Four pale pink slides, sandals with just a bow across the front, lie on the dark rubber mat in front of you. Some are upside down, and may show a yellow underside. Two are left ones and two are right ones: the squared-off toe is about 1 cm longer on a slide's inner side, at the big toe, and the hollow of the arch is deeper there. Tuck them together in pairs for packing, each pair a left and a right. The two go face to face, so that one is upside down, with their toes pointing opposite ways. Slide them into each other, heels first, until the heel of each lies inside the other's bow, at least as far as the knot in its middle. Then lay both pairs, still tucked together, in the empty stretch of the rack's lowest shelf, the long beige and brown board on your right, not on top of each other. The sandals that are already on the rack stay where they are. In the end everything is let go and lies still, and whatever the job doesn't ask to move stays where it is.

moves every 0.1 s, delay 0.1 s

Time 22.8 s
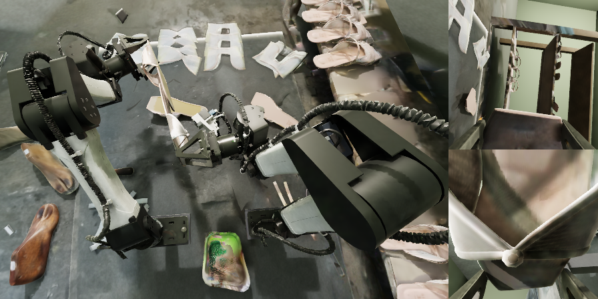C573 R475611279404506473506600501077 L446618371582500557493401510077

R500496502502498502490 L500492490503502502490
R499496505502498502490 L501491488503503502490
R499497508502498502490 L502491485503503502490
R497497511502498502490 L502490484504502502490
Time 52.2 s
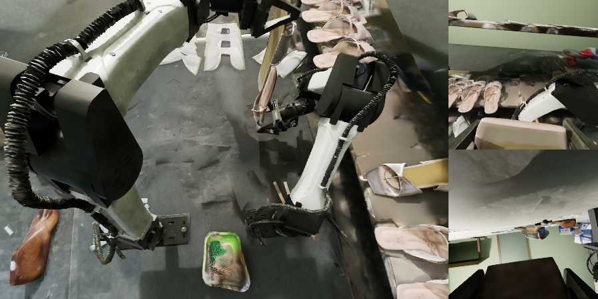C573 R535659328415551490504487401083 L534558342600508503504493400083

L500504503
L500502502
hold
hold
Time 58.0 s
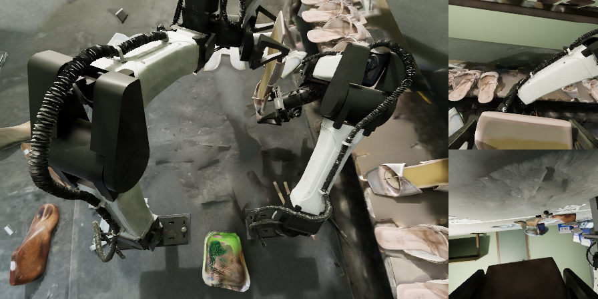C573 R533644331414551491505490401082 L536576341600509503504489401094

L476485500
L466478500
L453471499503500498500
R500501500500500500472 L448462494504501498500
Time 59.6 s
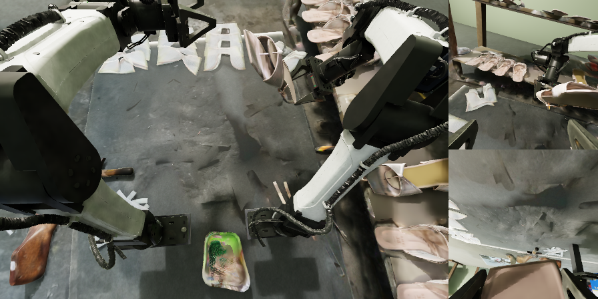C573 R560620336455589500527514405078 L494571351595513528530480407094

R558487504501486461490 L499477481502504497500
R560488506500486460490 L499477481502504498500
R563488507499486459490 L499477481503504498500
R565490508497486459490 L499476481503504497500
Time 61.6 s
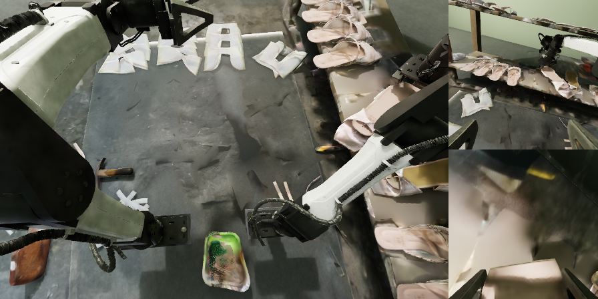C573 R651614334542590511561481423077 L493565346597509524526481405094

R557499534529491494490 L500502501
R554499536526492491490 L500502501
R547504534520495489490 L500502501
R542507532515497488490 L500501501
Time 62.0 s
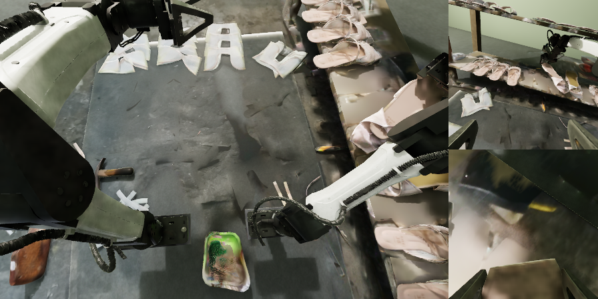C573 R662610339539585535567500426077 L493565346597509524526481405094

R535511525510500489490
R530512519508501490490
R527515514506503491490
R526519511505503492490
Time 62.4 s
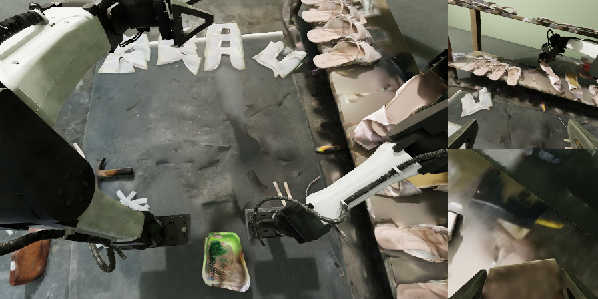C573 R665610343540582542569503428077 L493565346597509524526481405094

R525524508503504492490
R524524507503504492490
R524523507504504492490
R524520507504504491490
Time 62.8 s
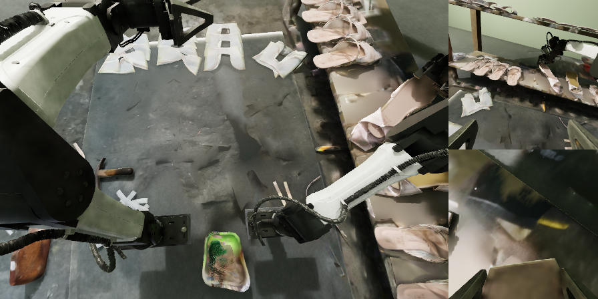C573 R665616344539582542570504428077 L493565346596509525526481405094

R524518507504504491490
R524515506505504490490
R524514506505504490490
R524514506505505490490
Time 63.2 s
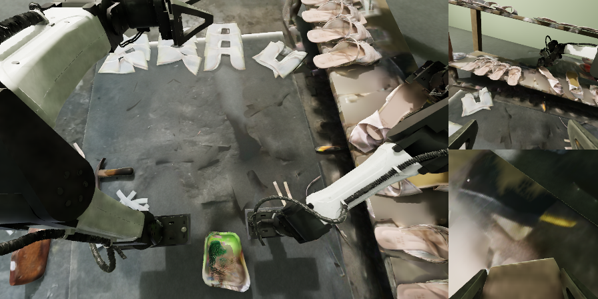C573 R664624343537583541570504428077 L493565346596509525526481405094

R525506507505505489490
R525504507506505488490
R525502506506505489487
R523502504504505490500
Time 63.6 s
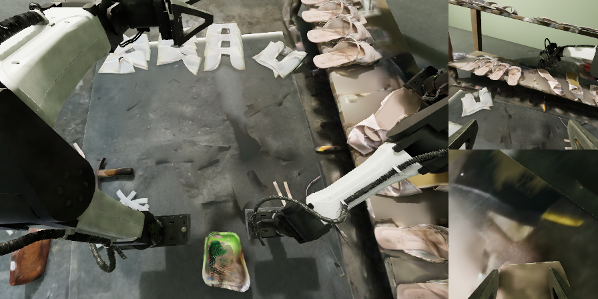C573 R665626344538582542570504429053 L493565346596509525526481405094

R522499504504505491500
R522500503504505491500
R522500503504505491500
R522499503504505491500
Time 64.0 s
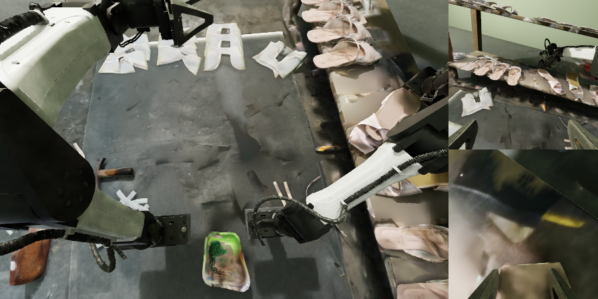C573 R665626344539582543570504429053 L493565346596509525526481405094

R520500502503505492500
R518500502503504493500
R516499502502504493500
R513501502502503494500
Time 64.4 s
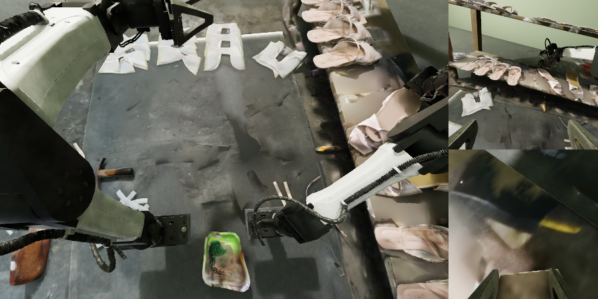C573 R668626345543579544569503428053 L493565346596509525526481405094

R509502502501502496500
R505503502
R502503502
R500504502
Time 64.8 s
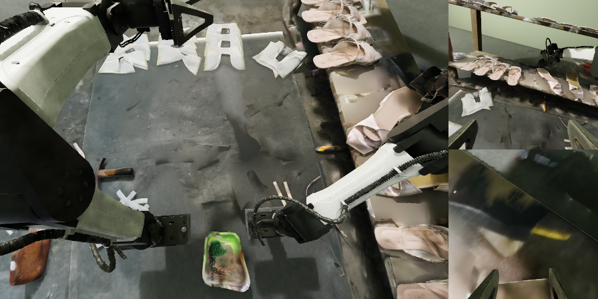C573 R670625345547577543567501426053 L493565346596509525526481405094

R499505502
R498505502
R498504502
R499502502
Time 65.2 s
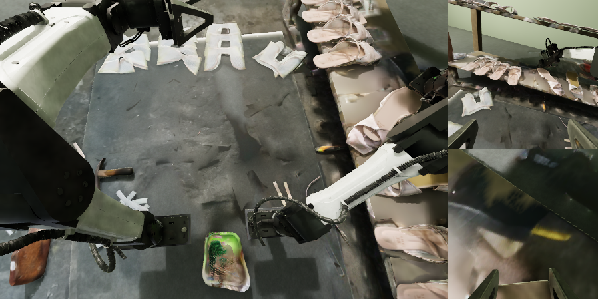C573 R670626345547577543567500426053 L493565346596509525526481405094

R499500502
R499499502
R499499502
R499499502
R499499501
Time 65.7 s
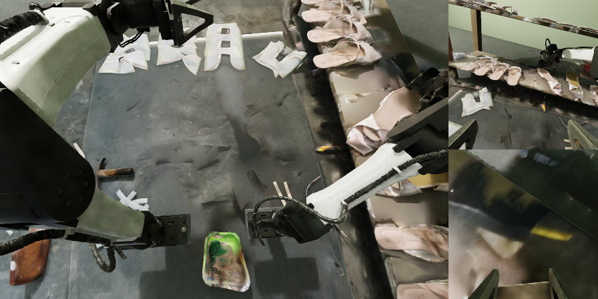C573 R671626345547577543567500426053 L493565346596509525526481405094

R498499501
R498498501
R498498501
R499498500
hold
R499499500500500500540
R499499500500500500540
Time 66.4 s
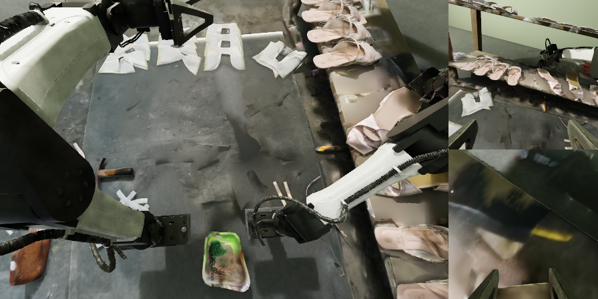C573 R671626345547577543567500426062 L493565346596509525526481405094

R499499499500500500523
hold
hold
hold
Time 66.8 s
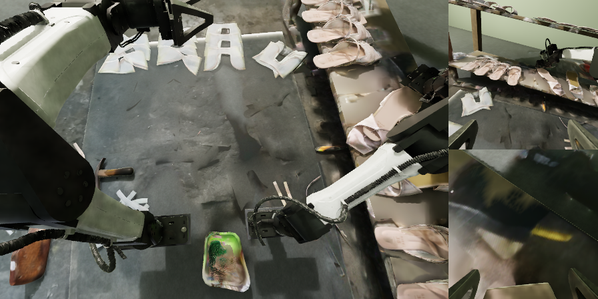C573 R671626345547577543567500426093 L493565346596509525526481405094

hold
R496502498499501501500
R492504497
R490506496498501501500
R490503495
R494489499500501497500
R496484498500501496500
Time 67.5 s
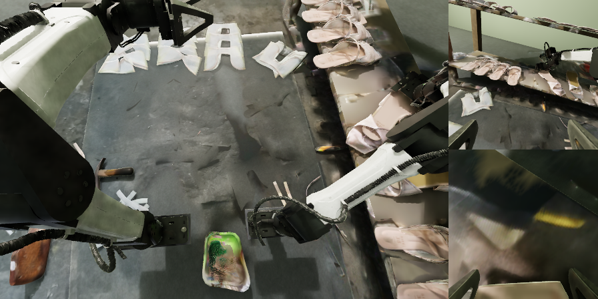C573 R667634343543581540567501426093 L493565346596509525526481405094

R496483496499501496500
R497484497499501496500
R496484496499500496500
R496485496499500496500
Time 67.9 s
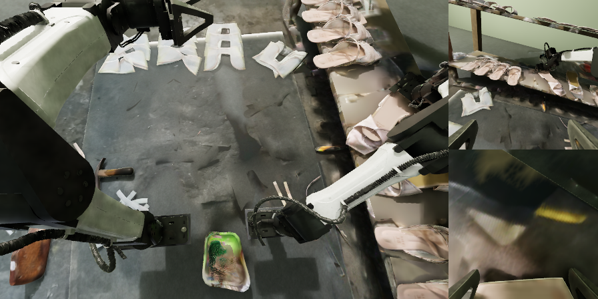C573 R667634342544580540567501426093 L493565346596509525526481405094

R497485496499500496500
R498485497499501497500
R499485498499501497500
R499485498499500497500
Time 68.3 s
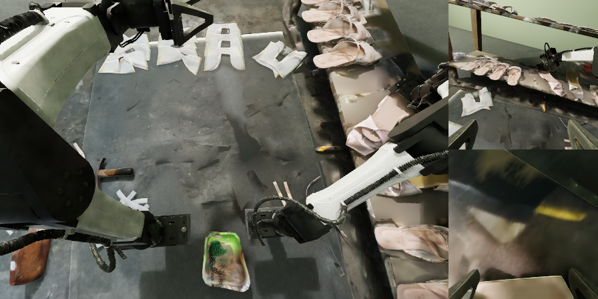C573 R666634342544580540567501425093 L493565346596509525526481405094

R499485498499500496500
R499485498499500497500
R499486498499500497500
R499488500
R498493500
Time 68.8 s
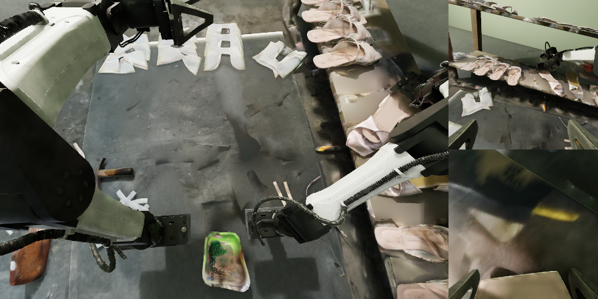C573 R666631341546580539566499425093 L493565346596509525526481405094

R498497501
hold
hold
hold
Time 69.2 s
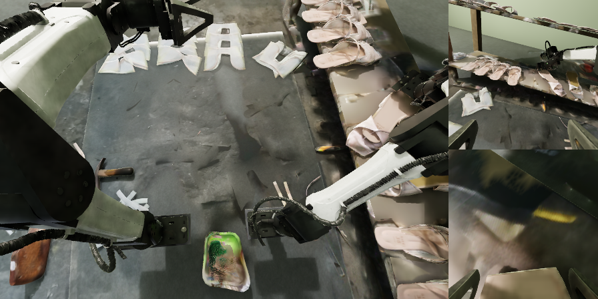C573 R666630342546579539567498425093 L493565346596509525526481405094

hold
R499501498
R497501497
R498500498500500500460
R501496500501500499460
R503494502502500498465
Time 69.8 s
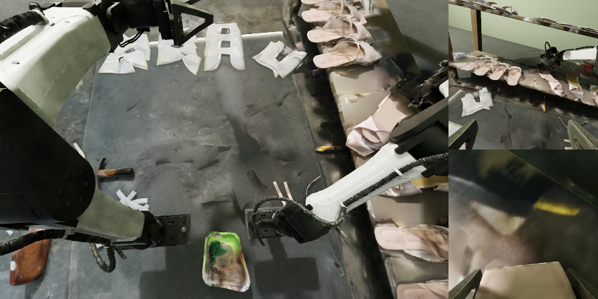C573 R664631340545581538567498425088 L493565346596509525526481405094

R503494502502500498465
R503494502502500498465
R503489502
R503484502
R504480502
R504477502
R508476505
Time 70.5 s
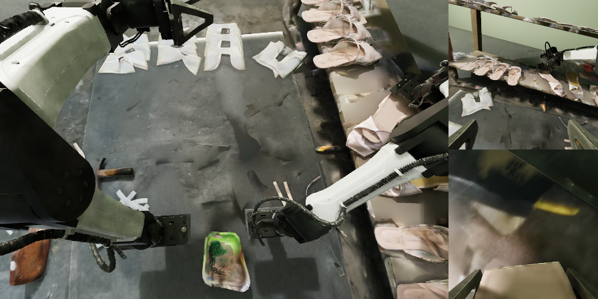C573 R664631340545581538567498426088 L493565346596509525526481405094

R512474507502501498490
R516477510503501498490
R517491509
R514512505
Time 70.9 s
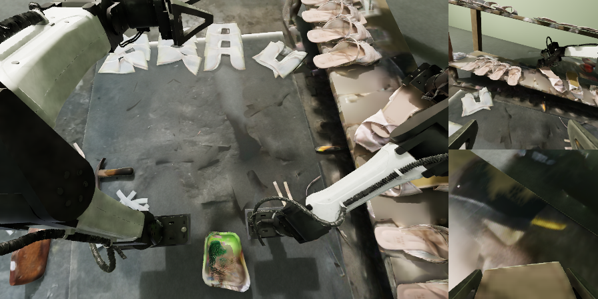C573 R668618344549576542567498425088 L493565346596509525526481405094

R511530503497500505490
R506543499495500506490
R503543499495500506490
R503534499497500505490
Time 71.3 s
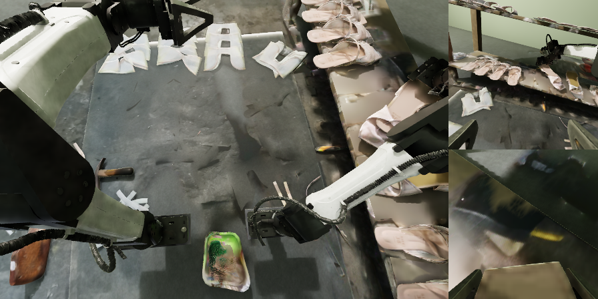C573 R670620345549577541567497426088 L493565346596509525526481405094

R504530499498500504490
R504531499498500503490
R504532500498500503490
R504534500498500503490
R504534500498501503490
R504534500498501503490
R504534499499501503490
R505534499499501503490
